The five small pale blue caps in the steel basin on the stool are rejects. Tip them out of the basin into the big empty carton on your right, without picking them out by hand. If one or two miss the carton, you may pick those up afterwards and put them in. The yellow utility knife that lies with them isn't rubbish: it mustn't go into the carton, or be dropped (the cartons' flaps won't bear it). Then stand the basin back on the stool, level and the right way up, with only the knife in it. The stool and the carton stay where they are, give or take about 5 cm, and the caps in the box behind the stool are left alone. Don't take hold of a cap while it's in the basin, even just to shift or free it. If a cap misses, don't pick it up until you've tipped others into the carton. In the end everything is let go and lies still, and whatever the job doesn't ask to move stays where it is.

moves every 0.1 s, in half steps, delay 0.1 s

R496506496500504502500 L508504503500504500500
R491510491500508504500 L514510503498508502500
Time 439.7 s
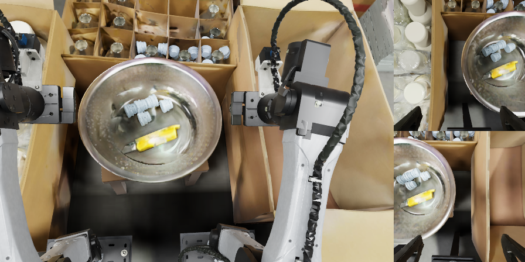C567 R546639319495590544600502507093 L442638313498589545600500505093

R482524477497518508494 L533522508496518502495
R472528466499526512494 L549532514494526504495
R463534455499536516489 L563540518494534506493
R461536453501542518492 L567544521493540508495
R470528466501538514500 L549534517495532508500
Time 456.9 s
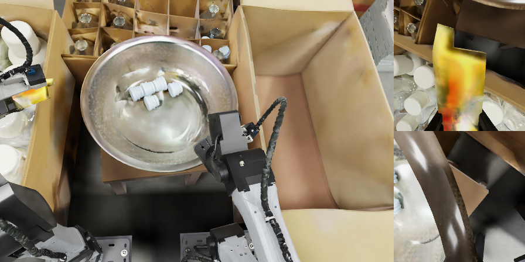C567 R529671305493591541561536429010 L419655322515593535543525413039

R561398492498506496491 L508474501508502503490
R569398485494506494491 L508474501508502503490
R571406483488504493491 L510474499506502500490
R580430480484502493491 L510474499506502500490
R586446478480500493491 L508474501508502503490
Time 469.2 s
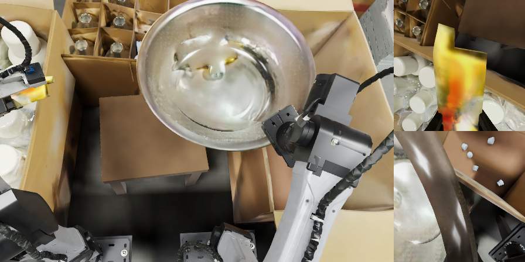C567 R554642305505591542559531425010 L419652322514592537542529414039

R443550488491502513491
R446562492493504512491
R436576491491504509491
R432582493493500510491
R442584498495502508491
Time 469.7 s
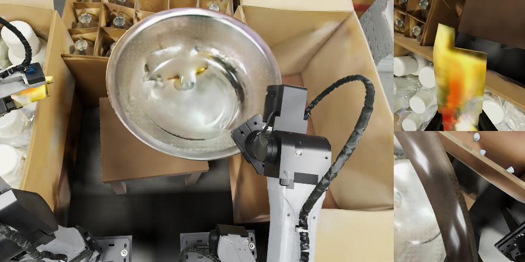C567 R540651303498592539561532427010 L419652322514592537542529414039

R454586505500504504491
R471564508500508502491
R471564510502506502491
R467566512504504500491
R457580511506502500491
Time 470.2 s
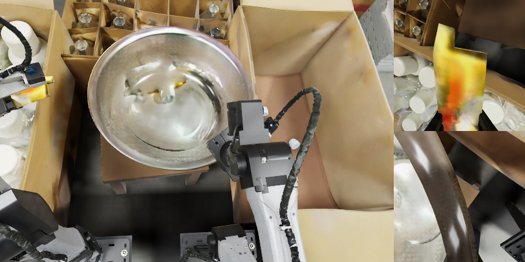C567 R532664302495592538561533428010 L419652322514592537542529414039

R467566508
R473568508502504500491
R475572512506506500491
R473576514506504498491
R477586506
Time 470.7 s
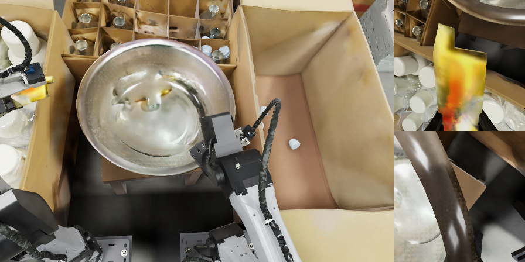C567 R524678302492593537563533430010 L419652322514592537542529414039

R487582507
R495566510504506496491
R506558506502506494491
R510552507503504492491
R512546505501504492491
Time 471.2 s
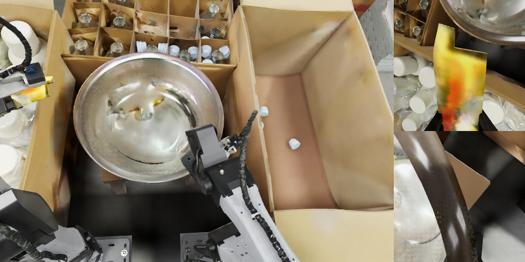C567 R521688301491593537563534430010 L419652322514592537542529414039

R516548495497504490491
R517546489495502490491
R519546487495502488491
R519538489495502490491
R519536489495502488491
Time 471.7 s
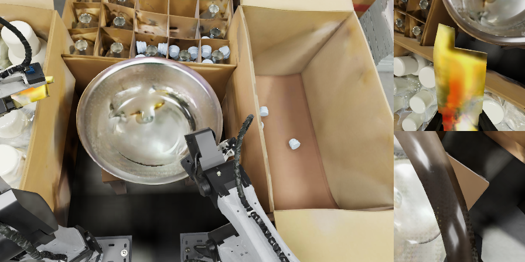C567 R522693300492593535563532429010 L419652322514592537542529414039

R517534489495502488491
R519538487493502487491
R519538485493502487491
R519538485493502487491
R521542483491502487491
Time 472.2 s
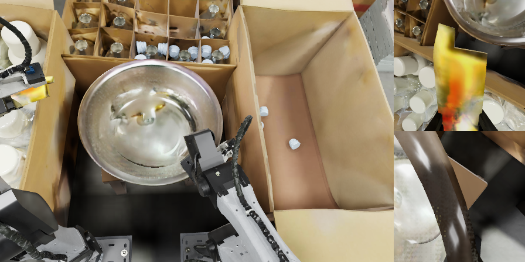C567 R522694300493593535563531429010 L419652322514592537542529414039

R521540481491502487491
R521540481491502487491
R522540479489502487491
R522540479489502487491
R522540479489502487491
R522540479489502487491
R522540479489502487491
R522538479491502487491
R522538479491502487540 L512504501498500500490
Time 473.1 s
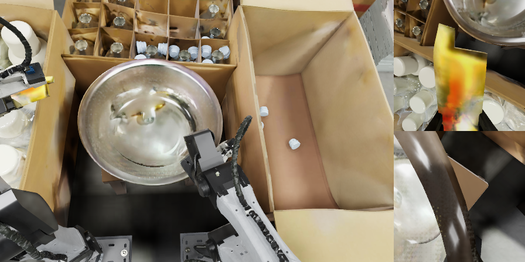C567 R522694300493593536563532429010 L419652322514592537542529414038

R521538481491502487540 L526508504496500500490
R524540474485502485540 L550518508492500499490
R533550452475500480514 L569520511490498501490
R538556441469500478507 L562514508492494503490
R541552435467500478500 L560506508493492508490
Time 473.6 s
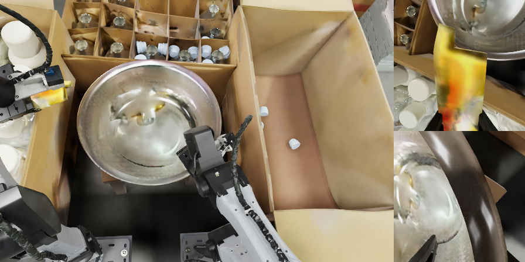C567 R519692306489589545561542433061 L431658323520594529539519410038

R541550433467500478500 L557504510495490508490
R541546431467500478500 L563510513493490510490
R541544431468500476500 L549508510495490508490
R543534427468500476500 L547508511495488508490
R544524423466500476500 L549510512495488508490
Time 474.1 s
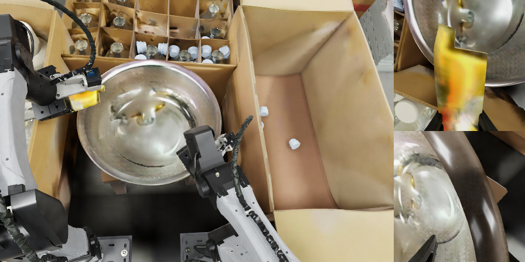C567 R519691306489589545561542433061 L446662325519596522538513408038

R544514423468500476500 L561514514493488508490
R541518425468500476500 L551512514495490508490
R544516419466500476500 L549516516494488506490
R548512417464500475500 L551524518492488505490
R548500417466500476500 L561530520489488507490
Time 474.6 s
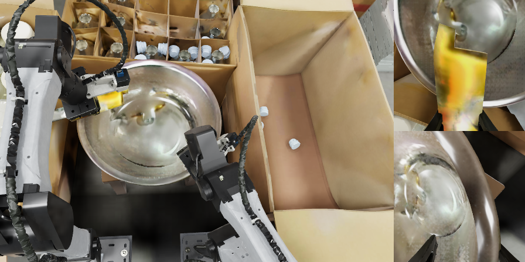C567 R519685304488588546560543433061 L459665326518597516539508408038

R548510419466500474500 L549524517492490505490
R550506421468498476500 L549522519494490506490
R552498421467498478500 L551522522494490506490
R556486422469498478500 L562526526494490506490
R549500425469498478500 L552516526498492506490
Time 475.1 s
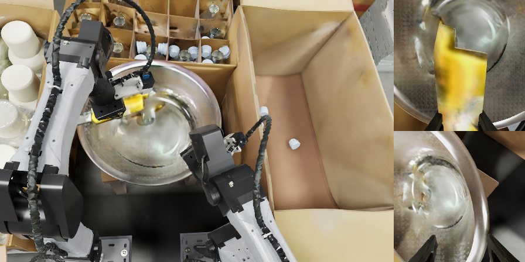C567 R521674301487587547559545433061 L473672327517598505539498408038

R552506423467496478500 L546520527502490506490
R554512422463494479500 L542528529506490506490
R556502424465494480500 L548542529504492504490
R547508425465494480500 L546562525504494504490
R539524425463492479500 L541576519502494504490
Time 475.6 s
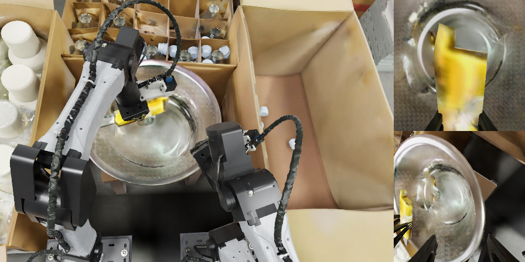C567 R525663300486585551558549434061 L485680330517598503539496408039

R537536426461492479500 L533582518504492504490
R535544430461494481500 L523556522508492505490
R531546434463494481500 L520556525510494505490
R526550438463494481500 L518562527512494505490
R526550440463494481500 L518576523510494505490
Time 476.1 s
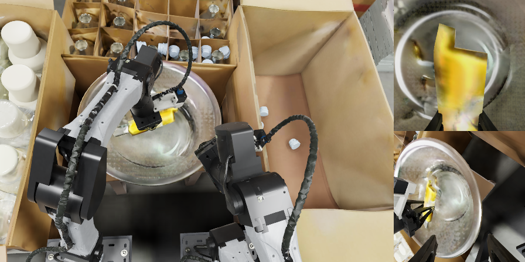C567 R526661298486586550559548435061 L491693329517599502540495409039

R528550442465496481500 L513558521508496505490
R528548442465496481500 L506548523510496505490
R526548442465496481500 L502540526512496503490
R526550442465496481500 L500544522510496505490
R526548442465496481500 L501544518508496505490
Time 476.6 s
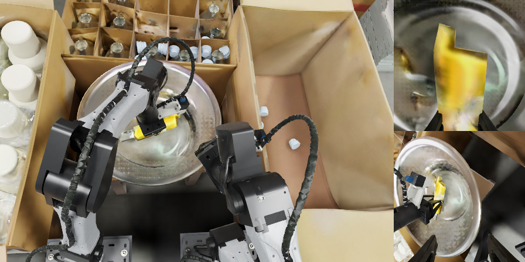C567 R526661298486586550559548435061 L493705329517599502541495409039

R526548442465496481500 L501532516508496505490
R526550442465496480500 L499524516508498505490
R526548442465496481500 L499520516508498505490
R528548442467496482500 L497522514506498504490
R528548442465498480500 L495524510506498506490
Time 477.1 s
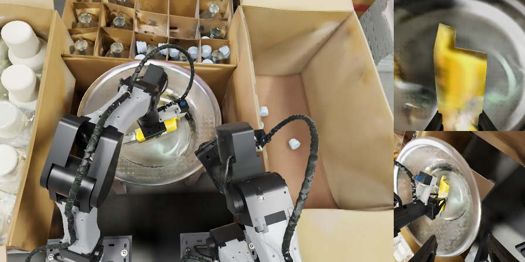C567 R526661298485586550559548435061 L493710330517599503541496409039

R526550442465496481500 L495522510504498506490
R528550442465498480500 L495520510506498506490
R530548442467498482500 L495520512506498504490
R528550442465498481500 L495514510506498504490
R528550442465498480500 L495510510504498504490
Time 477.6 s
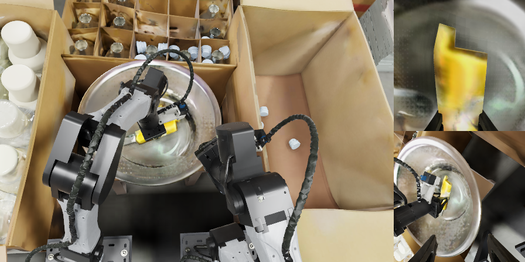C567 R526661298485586550559548435061 L493713330517599503541496409039

R526550442465496480500 L495506510504498506490
R528550442465498481500 L495504510504498506490
R530550442465498480500 L495504510504498506490
R530550442465498480500 L495504510504498504490
R528550442465498480500 L495504510504498504490
R530550442465498481500 L495504510504498504490
R530550442465498481500 L495502510504498506490
R528550442465498481500 L495502510504498506490
R526550442465496480500 L495502510504498504490
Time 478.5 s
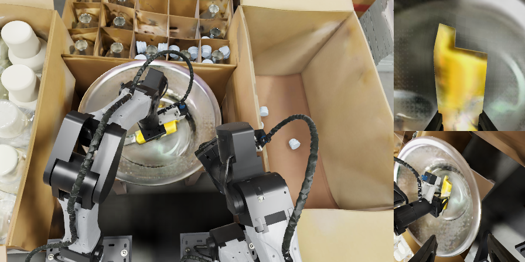C567 R526661298485586549559548435061 L493714330516599503541496409039

R526550442465496480500 L497500510504498504490
R528550442465498480500 L497500508
R530550442465498480500 L497500508
R530550442465498480500 L497500508
R530550442467498482500 L497500508
R530548442467498482500 L497500508
R528550442465498480500 L497500508
R526552442465496480500 L497500508
R528552444465498480500 L500500506
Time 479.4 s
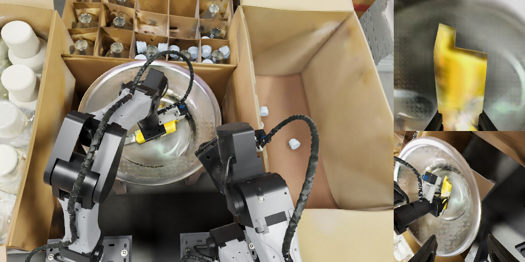C567 R526661298485585550559548435061 L493714330515599504542497409039

R530550442465498480500 L500500506
R530550444465498480500 L500500504
R530550442465498480500 L500500504
R530550442465498480500 L500500504
R528550442467498482500 L500500504
R530550442467498482500 L500500504502498500523
R528550442465498480500 L500500504502500500523
R528552444465498480500 L500500502500500500521
R528552444465498480500
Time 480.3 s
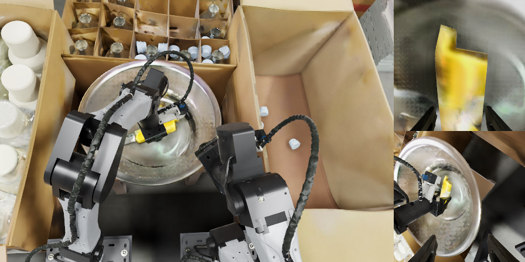C567 R526661298485585550559548435061 L493714331515599505542498409060

R530550442465498480500
R530550444465498480500
R530550442465498480500
R530550442465498481500
R528548442467498482500 L500490502
R528550442465498480500 L500482502
R526550442465498480500 L500456502
R528550444465498480500 L500434504
R530550442467498482500 L496404502
R530550442467498482500 L492380499
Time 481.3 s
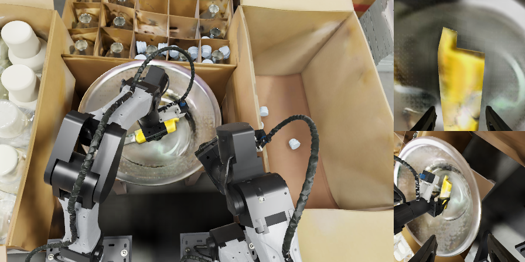C567 R526661298485585550559548435061 L493709332514599503542497409060

R530550442465498480500 L479360490
R526552444465498480500 L469352484
R528552444465498480500 L454354473
R530550444465498480500 L442358466
R530550444465498480500 L442372464
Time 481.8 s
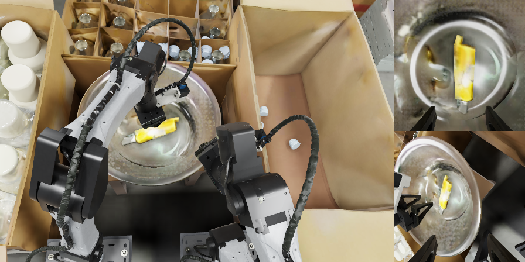C567 R526661298485585550559548435061 L489684333515599507543500410060

R530550442465498480500 L449384460
R530548442467498482500 L461412463
R530548442467498482500 L472432464
R528550442465498480500 L482456471
R526552444465498480500 L489466479
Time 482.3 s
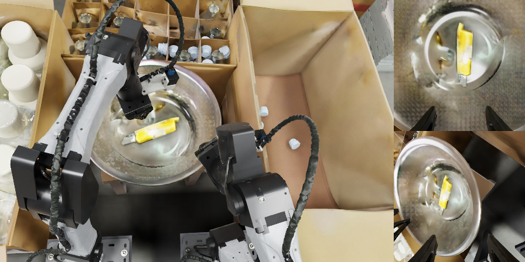C567 R526661298485585550559548435061 L482671329514599504543498410060

R528552444465498480500 L493472485
R530550442465498480500 L495472492506500496500
R530550442465498481500 L496472494506500496500
R530550444465498481500 L496472494506500496500
R528550442465498481500 L496472494506500496500
R526550442465498480500 L496472496506500496500
R526550442467498482500 L496472496508500497500
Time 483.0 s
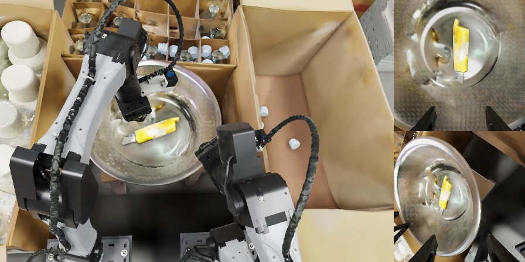C567 R526661298485585550559548435061 L482671328513599502542496409060

R530550442467498482500 L496474496506500496500
R530550442465498480500 L496478498506500496500
R528552444465498480500 L496482498
R526552444465498480500 L498482498
R530550444465498480500 L498482498
R530550444465498480500 L498482498
R530550442467498480500 L498482498
R528548442467498482500 L498482498
R530550444465498480500 L498484498
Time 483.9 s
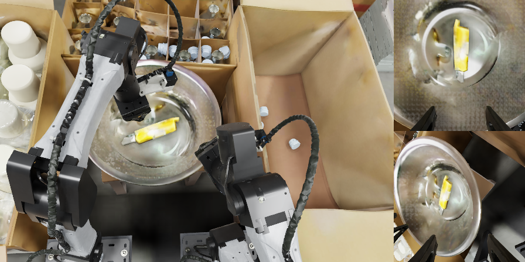C567 R526661298485585550559548435061 L481669328514599504542498409060

R530552444465498480500 L500490498
R528550444465498480500 L502496500
R528548442467498482500
R530550444465498480500
R530550442465498480500
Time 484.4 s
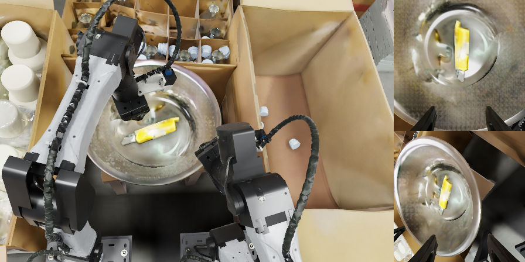C567 R526661298485585550559548435061 L481667328514599506542499409060

R528550444465498480500
R528548442467498482500
R530548442467498482500
R530550442467498482500
R528552444465498480500
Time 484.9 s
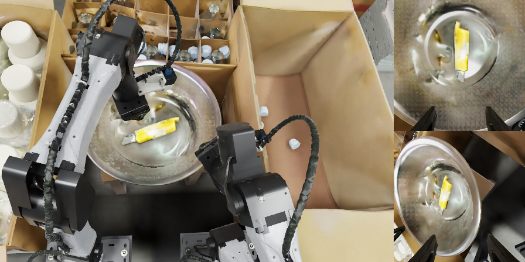C567 R526661298485585550559548435061 L481667328515599506542499409060

R526552444465498480500
R528552444465498480500
R530550444465498480500
R530550444465498480500
R530550442465498480500
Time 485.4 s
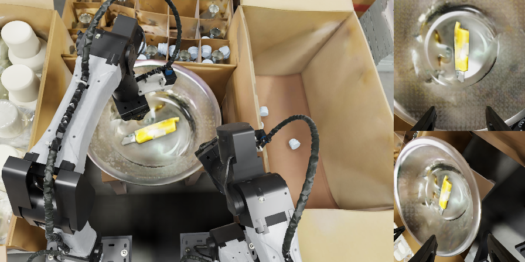C567 R526661298485585550559548435061 L481667328515599506542499409060

R528548442467498482500
R528548442467498482500
done
